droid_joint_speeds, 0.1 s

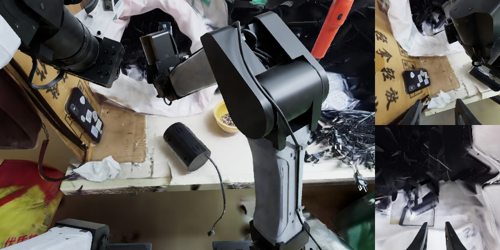R joints 31 113 66 17 24 15, 493 39 111, 89 5 -46, 4 -100 -3, 24. L joints -10 63 77 -68 -5 12, 266 137 276, 59 -1 -81, -29 -94 -20, 46. Camera -83 -4 552, 62 -2 -78, -2 -100 1

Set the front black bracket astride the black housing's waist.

[-0.02, 0.05, 0.20, -0.40, -0.14, 0.01, 0.74, 0.00, 0.00, 0.00, 0.00, 0.00, 0.00, 0.52]
